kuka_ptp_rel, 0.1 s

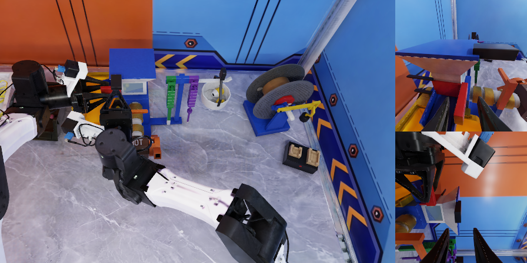R joints 54 119 86 33 52 -88, 439 76 258, 100 4 0, 0 -2 100, 36. L joints -3 128 89 26 72 12, 521 116 185, 24 -97 -8, -97 -24 0, 42. Camera 6 2 847, 50 -16 -85, -9 -99 14

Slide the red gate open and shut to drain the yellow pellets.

R: GRIP(34.9)
L: PTP_REL {A1 0.03, A2 -0.03, A3 -0.11, A4 0.14, A5 -0.01, A6 -0.11}
L: GRIP(42.5)
